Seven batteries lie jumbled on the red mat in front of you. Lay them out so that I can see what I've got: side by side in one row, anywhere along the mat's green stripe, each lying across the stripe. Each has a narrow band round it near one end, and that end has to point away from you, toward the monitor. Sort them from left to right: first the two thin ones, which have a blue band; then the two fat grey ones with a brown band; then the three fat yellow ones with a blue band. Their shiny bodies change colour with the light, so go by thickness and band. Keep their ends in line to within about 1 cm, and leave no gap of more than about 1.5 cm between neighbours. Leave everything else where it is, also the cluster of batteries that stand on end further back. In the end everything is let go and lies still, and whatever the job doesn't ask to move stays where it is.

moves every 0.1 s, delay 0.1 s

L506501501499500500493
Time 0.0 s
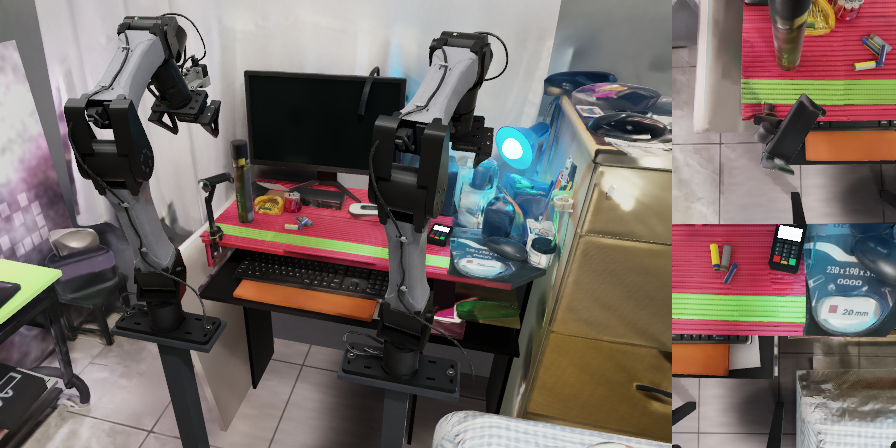C530 R558592469510589544597501477092 L426589501511587549597501477092

L512501502498500500493
L526504506496500501486
L537505509494499501486
L548510513492497502486
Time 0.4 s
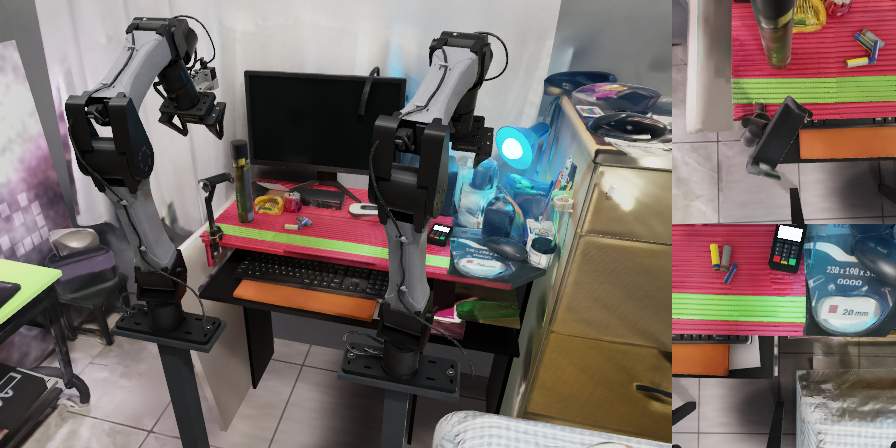C530 R558592469510589544597501477092 L431591502512588545596501474078

L551515515490495502491
L553528519487494503495
L552537523486493504500
L548547527486493504500
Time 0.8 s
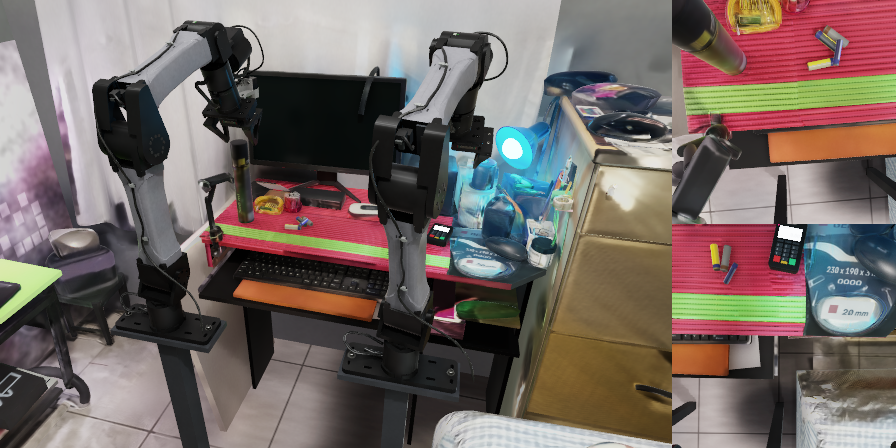C530 R558592469510589544597501477092 L451598509510593535596500471066

L544553529487493504500
L538556532489494503500
L535557535491495503500
L530556535492496502500
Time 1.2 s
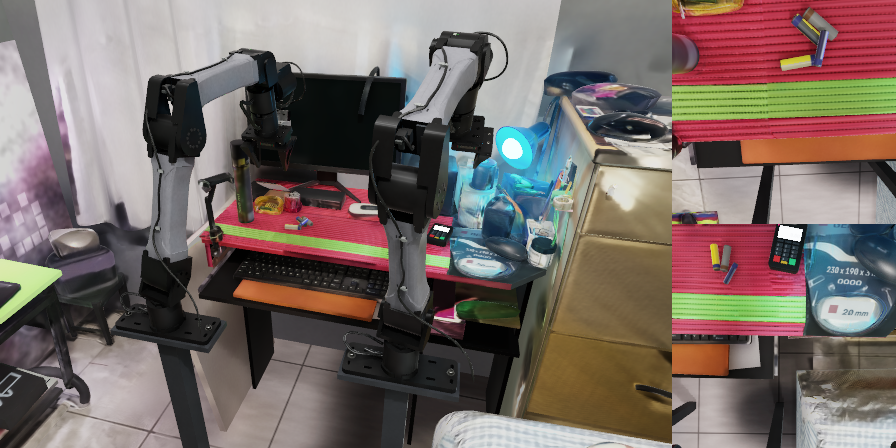C530 R558592469510589544597501477092 L464618518503598518597501474066

L527555533493497501500
L522548528494498500500
L518542523495499499500
L513529516497499499500
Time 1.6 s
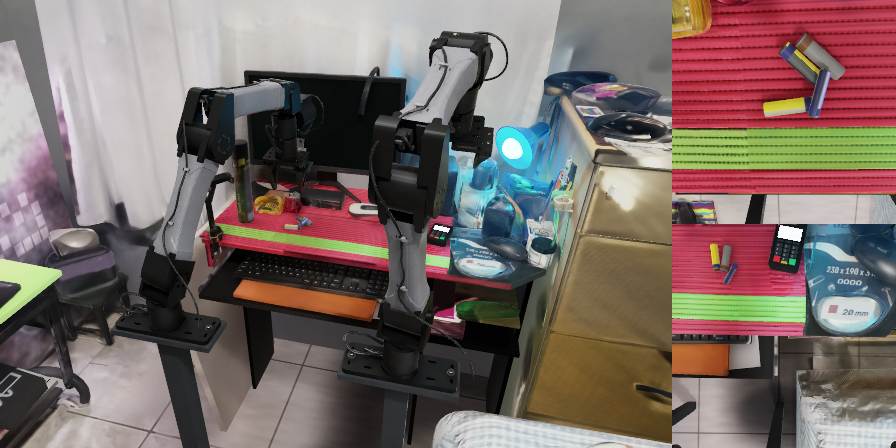C530 R558592469510589544597501477092 L471638528499600509597503476066

L510520511497499498500
L508509506498499498500
L506503503
L505501499
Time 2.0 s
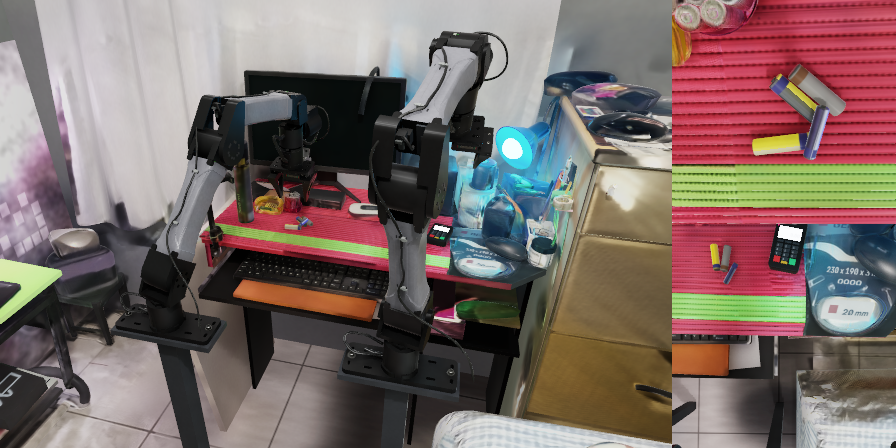C530 R558592469510589544597501477092 L473644532498600508597504475066

L504501498498499498500
L503502498498499498500
L503502498
L502502498
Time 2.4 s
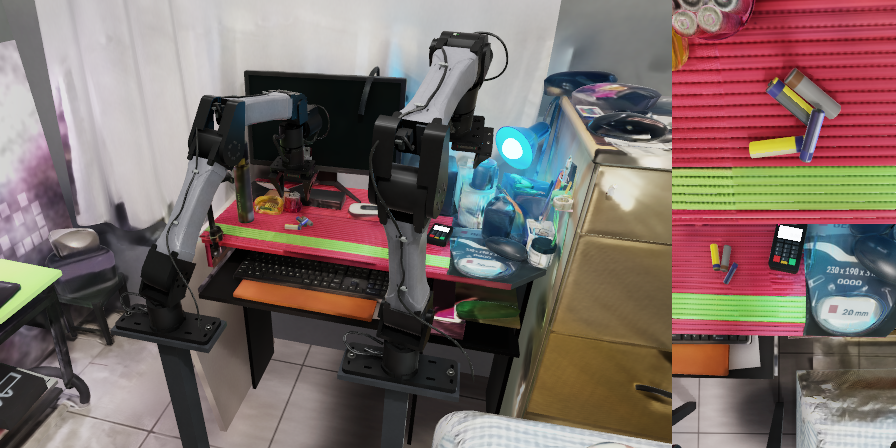C530 R558592469510589544597501477092 L474644532500600508597502476066

L501502498
L500501498
hold
hold
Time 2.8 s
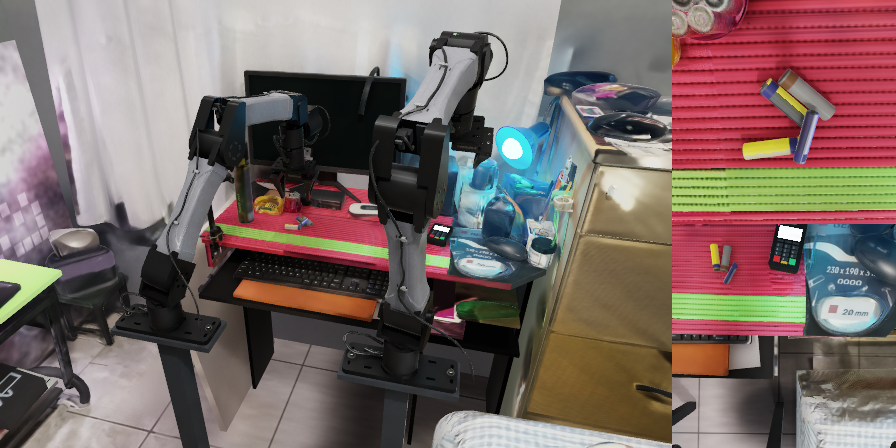C530 R558592469510589544597501477092 L475644532501600508597501476066

L499500499
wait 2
L498500498
L498500498
L499500498
L500502499499492500500
L501503499499484499500
L503507501499466497500
L505510502498452496500
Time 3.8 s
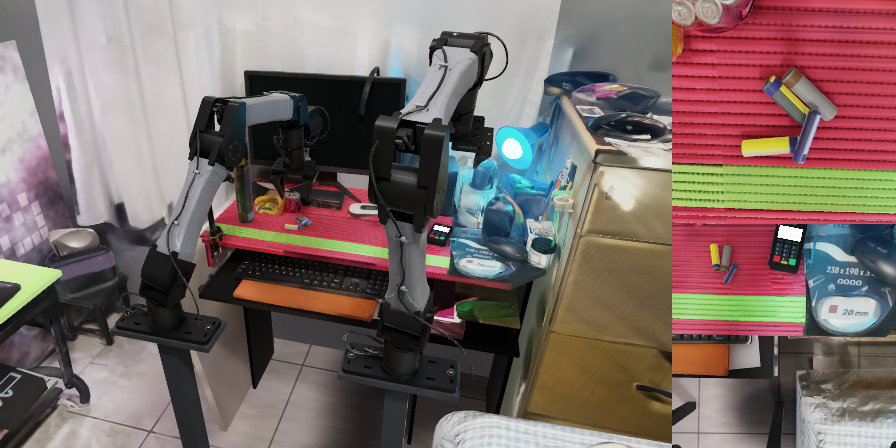C530 R558592469510589544597501477092 L475645532500600507599501485066

L507514503498438494500
L510516504498428493500
L511514505499426493500
L512515506499427493500
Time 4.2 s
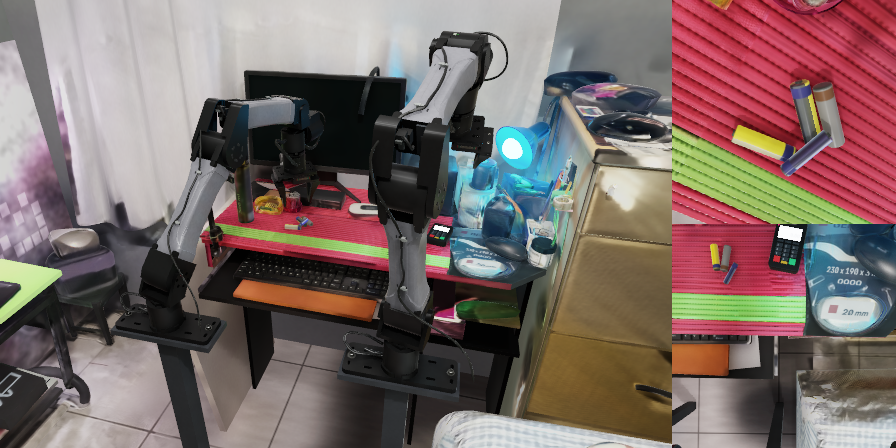C530 R558592469510589544597501477092 L476648532501600504591498542066

L512513505500441494500
L511511504500453495500
L509508503501470497500
L507507501501483498500
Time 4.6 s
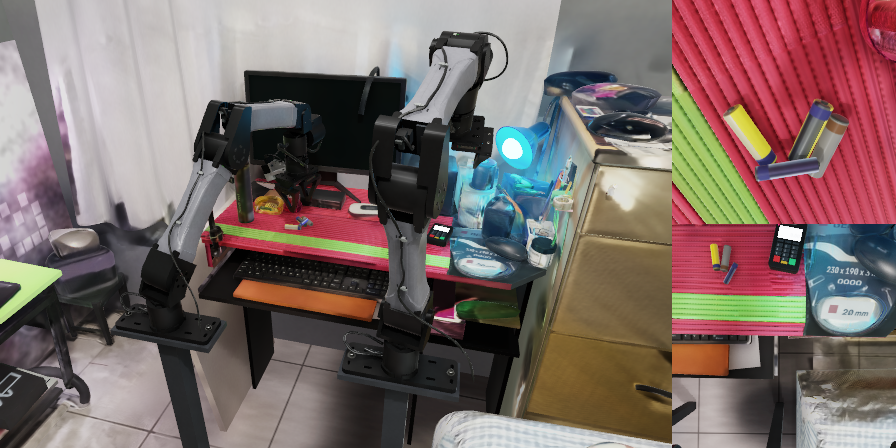C530 R558592469510589544597501477092 L478650533502600505553495584066

L505506501501492499500
L504506500501496500500
L503506499
L503507499
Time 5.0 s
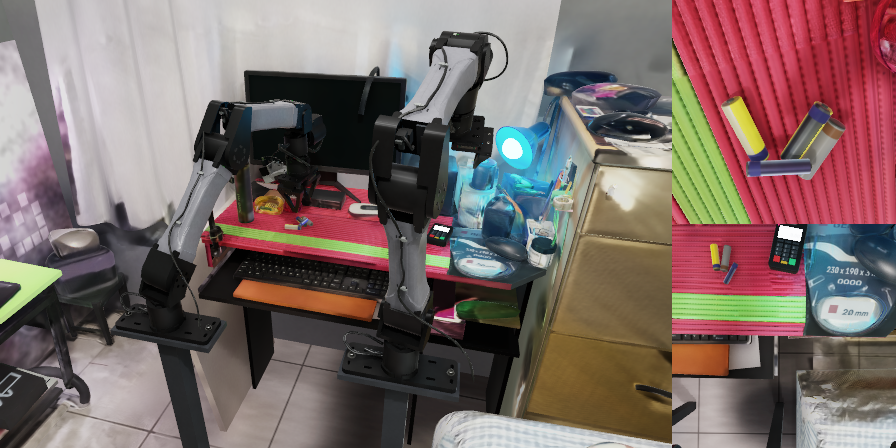C530 R558592469510589544597501477092 L478651534503600506544493590066

L503505499
L502503500
hold
hold
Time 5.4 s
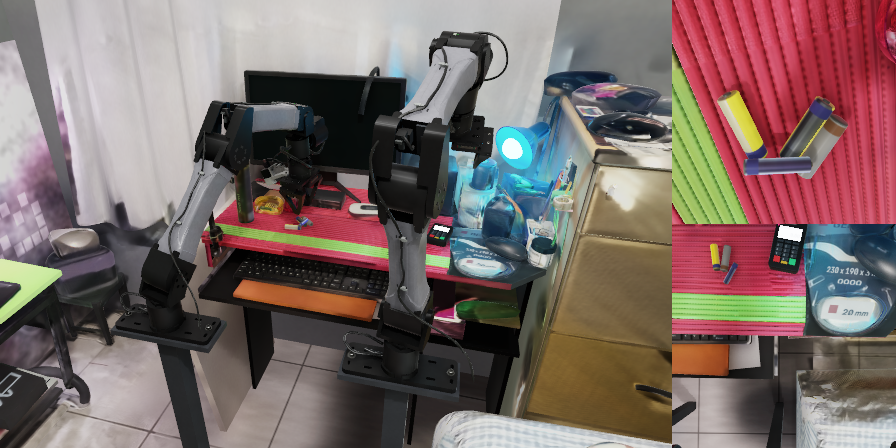C530 R558592469510589544597501477092 L480652534503600506543493590066

L499501500
L498501499
L498501499
hold
hold
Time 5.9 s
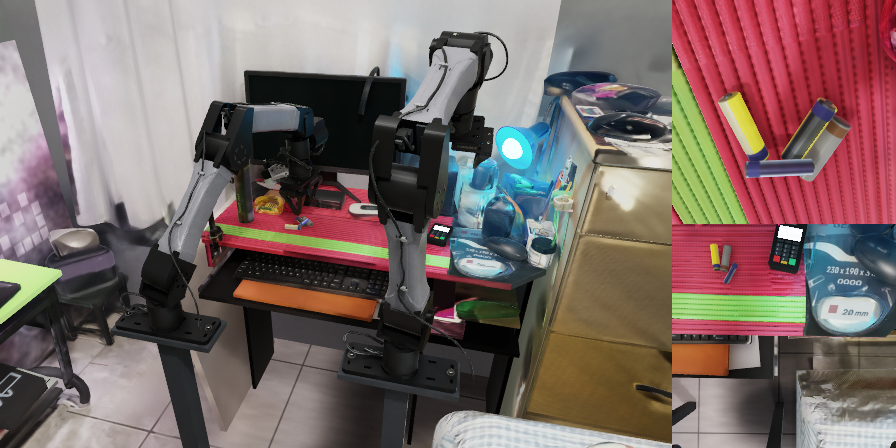C530 R558592469510589544597501477092 L479652533503600506543494590066

hold
L500506501499501500493
L500513501497501501493
L500520501496501502495
L500523501496501502500
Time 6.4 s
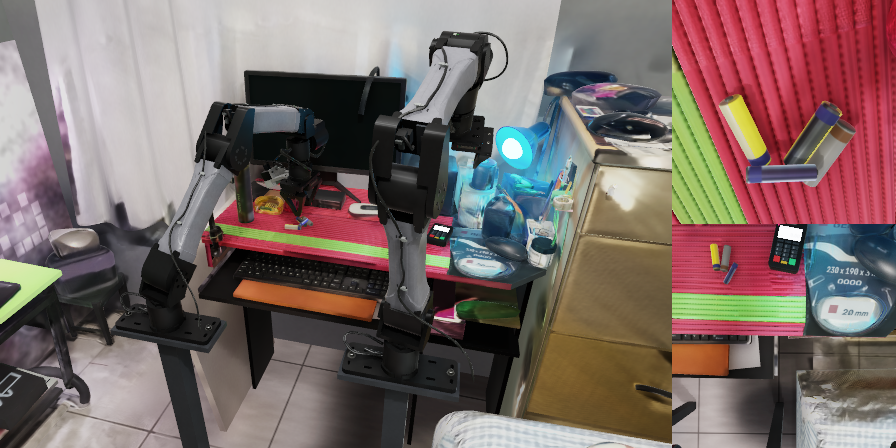C530 R558592469510589544597501477092 L479655533502600504543496590060

L501517503497501501500
L502511504499501500500
L503506505
L503503505500501500500
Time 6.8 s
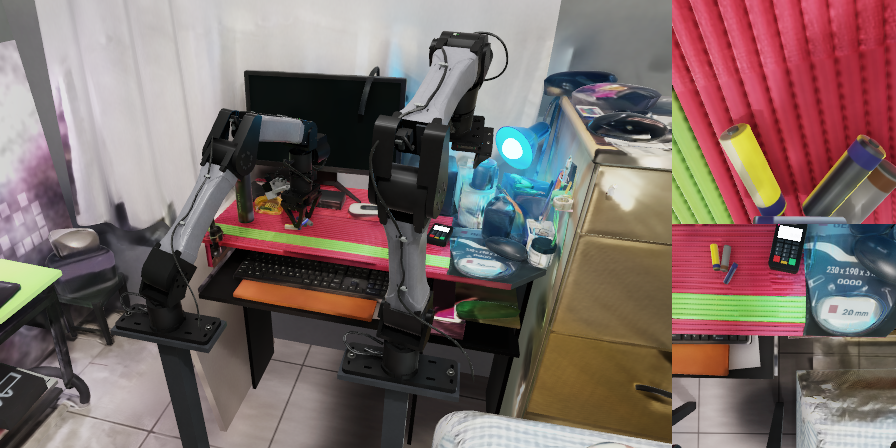C530 R558592469510589544597501477092 L479663532499600498543502590059

L502501505
L502500504
L500498502
L500497502
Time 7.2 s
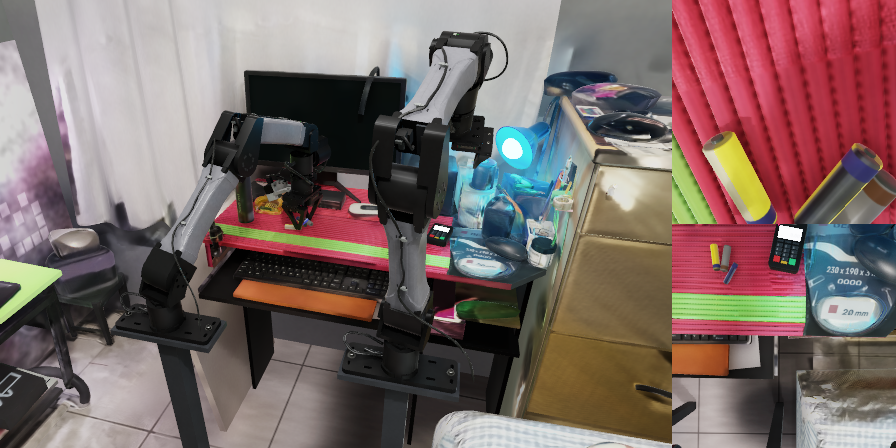C530 R558592469510589544597501477092 L479664533499600498543502590059

L500497502
L500497502
L500497502
L500497501
L499498500
L498499499
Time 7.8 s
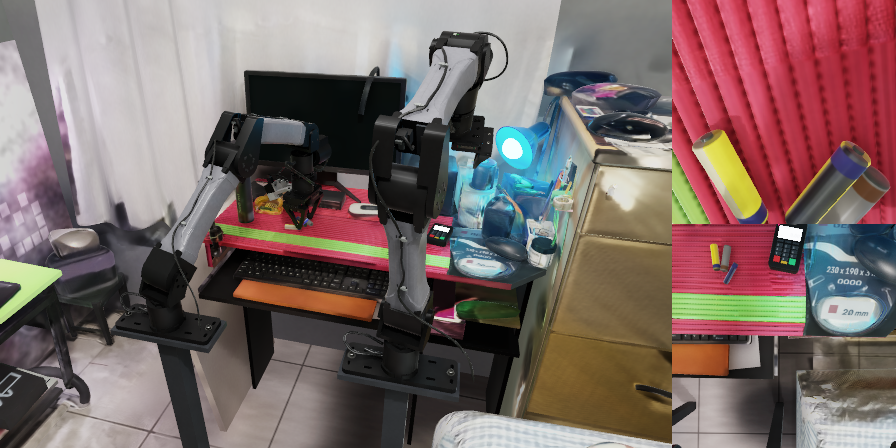C530 R558592469510589544597501477092 L480664534500600499543501590059

L498500498
L498500498
hold
hold
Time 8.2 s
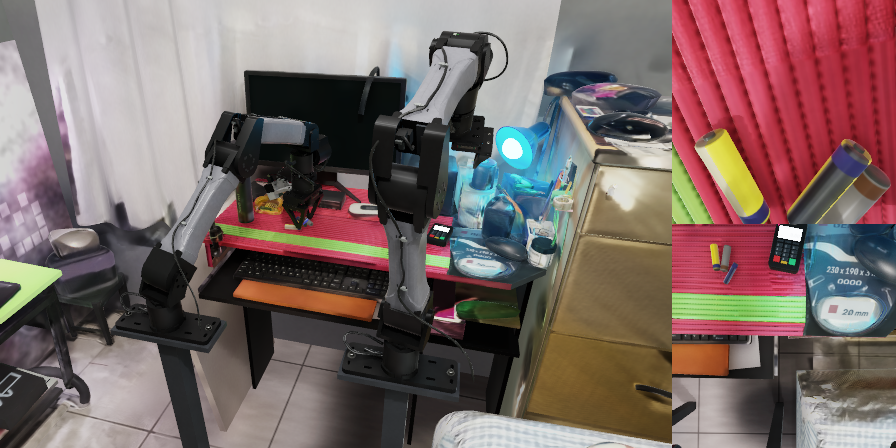C530 R558592469510589544597501477092 L480664534499600499544501590059

hold
L500500500500500500493
L500500500500500500493
L500500500500500500486
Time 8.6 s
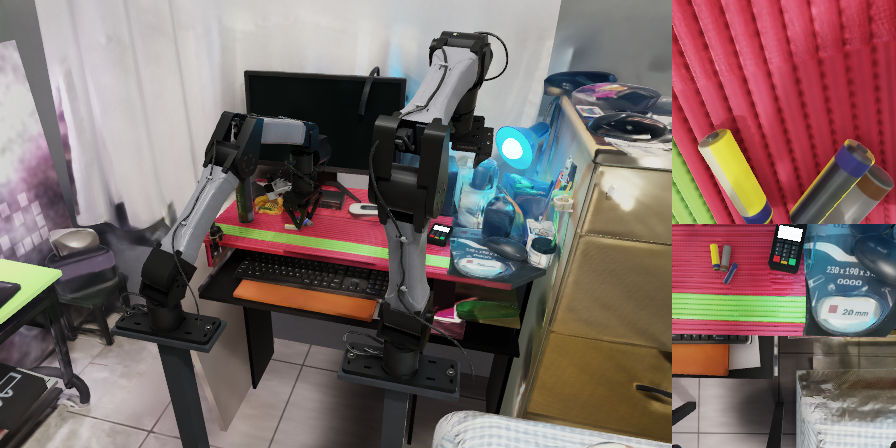C530 R558592469510589544597501477092 L479664533499600498544502590054

L500500500500500500486
L500500500500500500486
L500500500500500500486
L500500500500500500493
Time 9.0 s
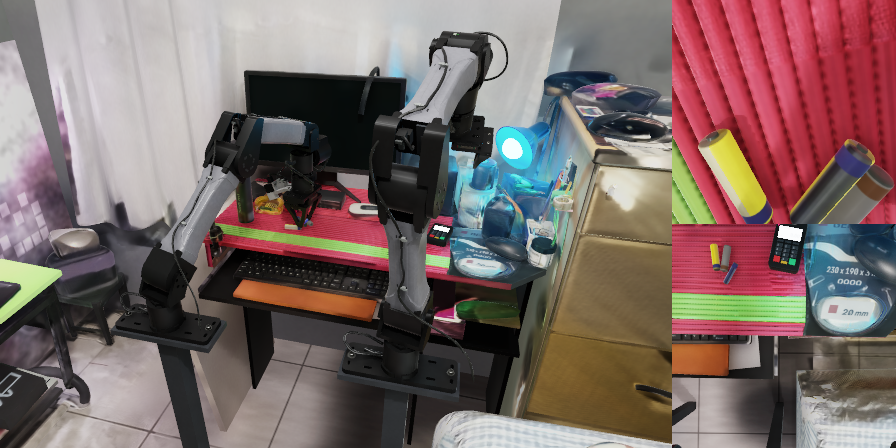C530 R558592469510589544597501477092 L479664533499600498544502590041

L500500500500500500493
L500487500502500498493
L500475500504500497490
L501468500506500496490
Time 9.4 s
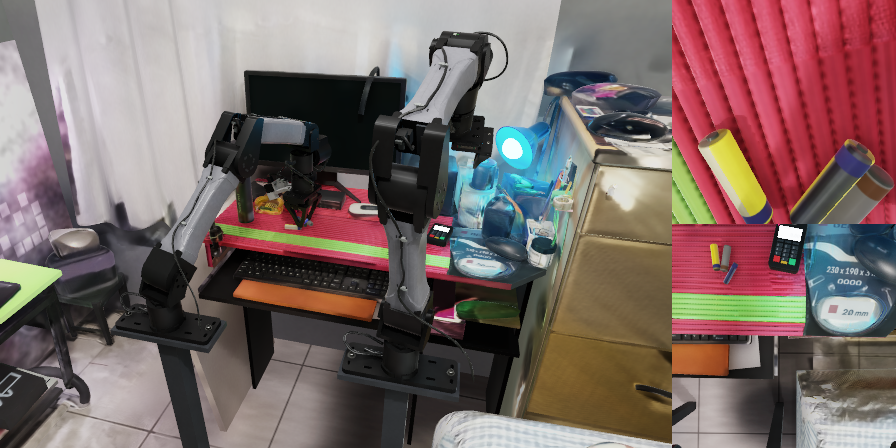C530 R558592469510589544597501477092 L479664533499600498544502590041

L501461500507500496490
L501460500507502496490
L501463500507504496490
L501472497506513497490
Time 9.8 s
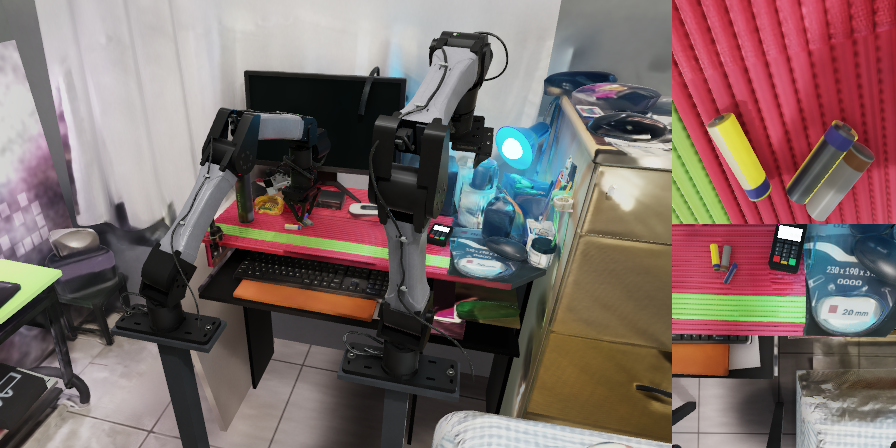C530 R558592469510589544597501477092 L480659534501600501545498589041

L501478494505522498490
L503481493505534499490
L506480494506543499490
L509479492508554498490
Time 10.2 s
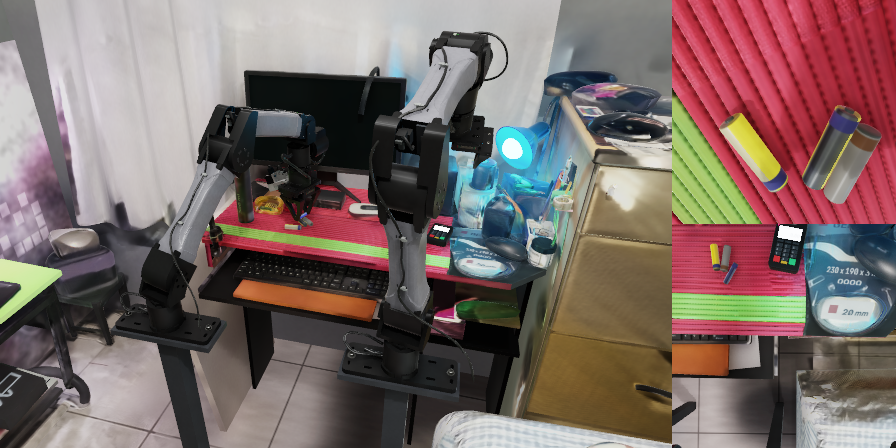C530 R558592469510589544597501477092 L478658531500600500563500578041

L511478491508562498490
L513478491509570498490
L515478493510575497490
L514480492510579498490
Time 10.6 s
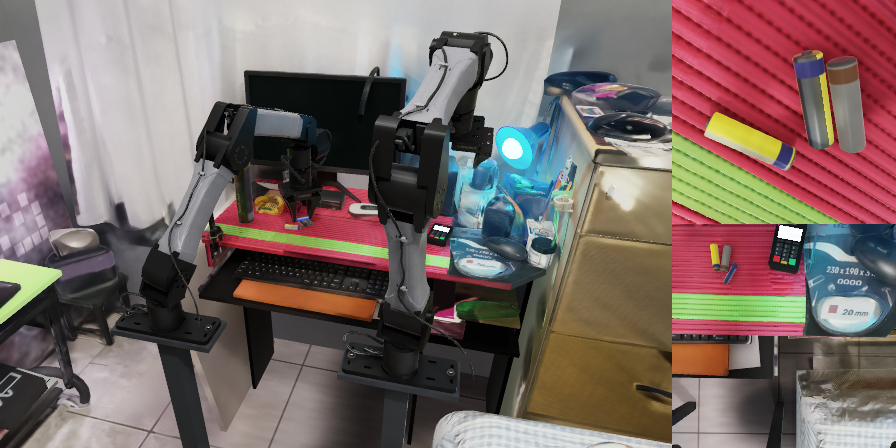C530 R558592469510589544597501477092 L479657526499600499595501530041

L515480492511581498490
L515480493511582497490
L515480493511583497490
L515480494511581497490
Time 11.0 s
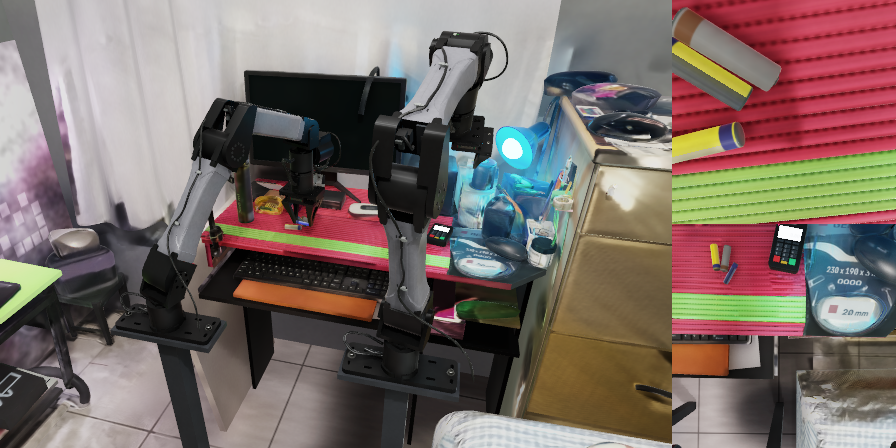C530 R558592469510589544597501477092 L480657521499600500589501455041

L514480495512578497490
L514481495512572497490
L513481496511568497490
L513484498510559497490
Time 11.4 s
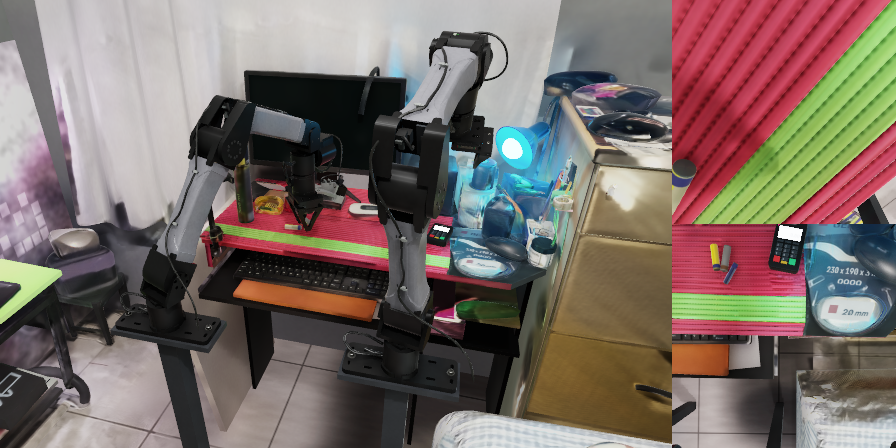C530 R558592469510589544597501477092 L481657517500600501536501407041

L512487499509552498490
L510495500507539498490
L509501500505529498490
L508503502504518498490
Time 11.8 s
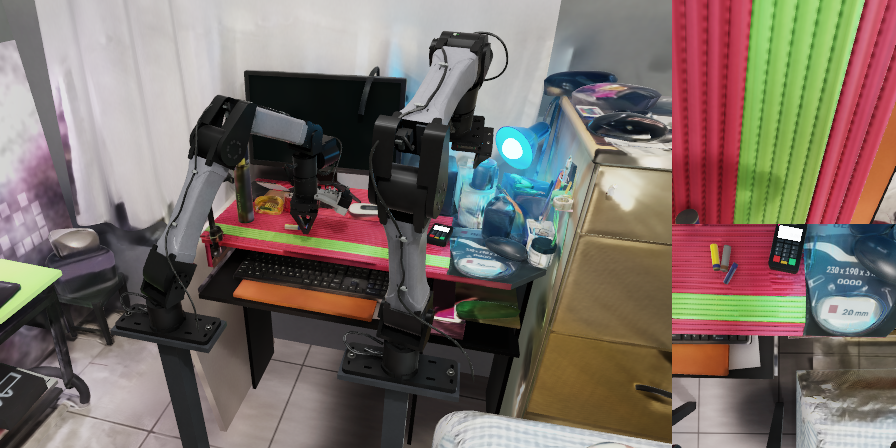C530 R558592469510589544597501477092 L483658516500600502489502401041

L507506503503511499490
L507505503503506499490
L506505502502504499490
L506504503502502499490
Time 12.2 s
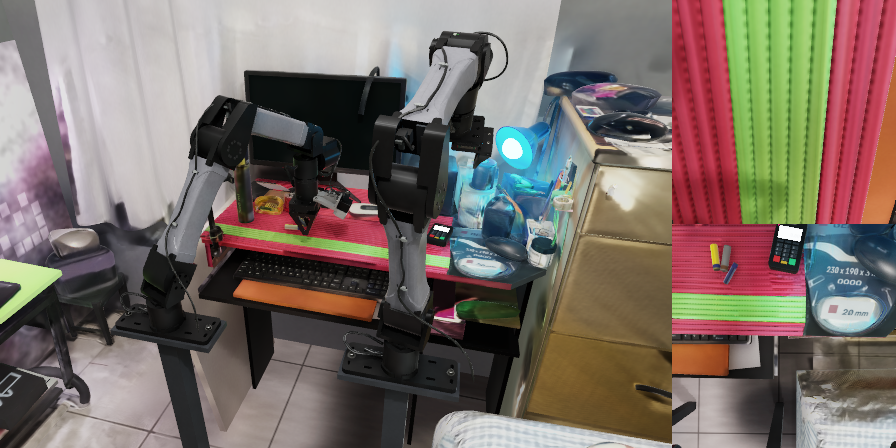C530 R558592469510589544597501477092 L483659516500600502478502402041

L506502503503502498490
L506501503503501498490
L507501503503501498490
L505501502503501498490
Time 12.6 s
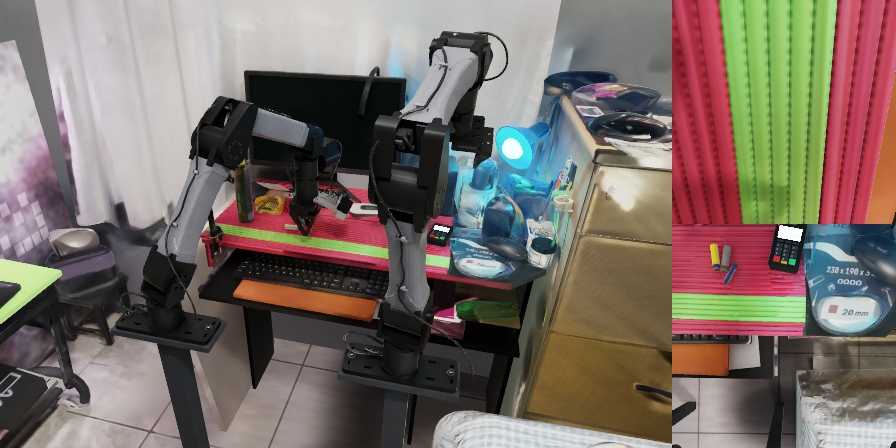C530 R558592469510589544597501477092 L484659516501600502477502403041

L503501501
hold
L500497501
L500496501
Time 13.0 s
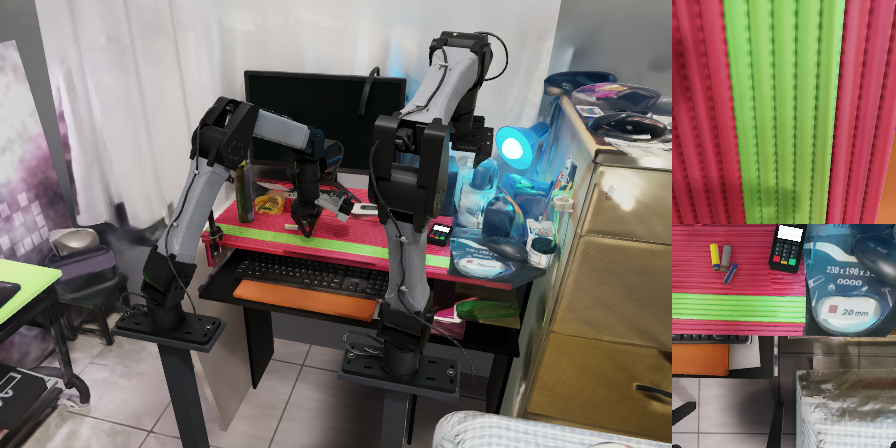C530 R558592469510589544597501477092 L485661516502600504477504403041

L500497500
L500496500
L500496500
L500496500
L500496500
L500497500
L500501500499500501490
L499505500
L499510500498500502490
L499515499497500503490
L500518499496500503490
L500521499495500503490
L500521499495500503490
L500518500496500503490
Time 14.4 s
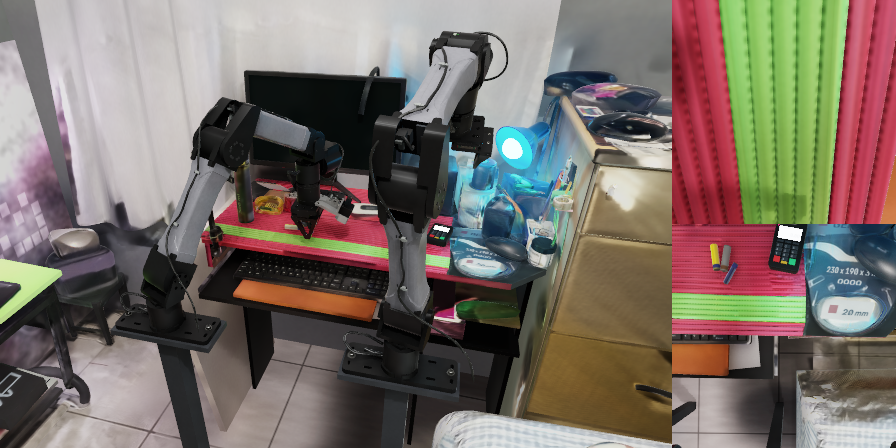C530 R558592469510589544597501477092 L484662516500600503477503403041

L501513501497500502490
L502511501
L501511501
L501511501
L501511501
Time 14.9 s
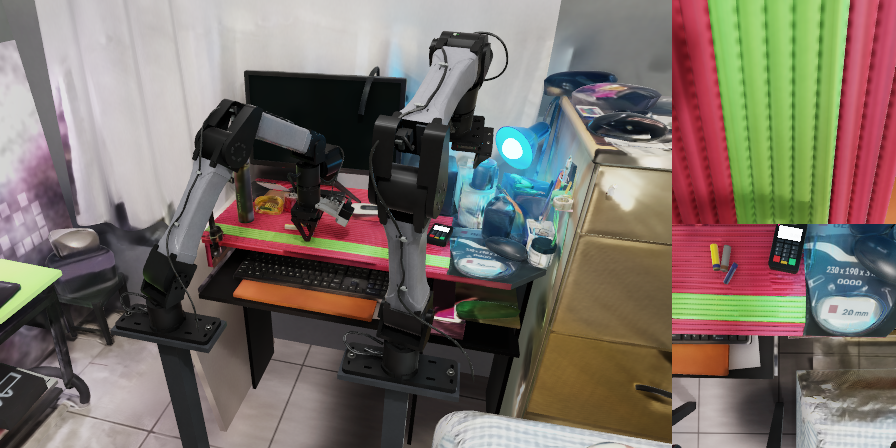C530 R558592469510589544597501477092 L484664516500600502477502403041

L500510500
L499506498
L499501498
L499499498
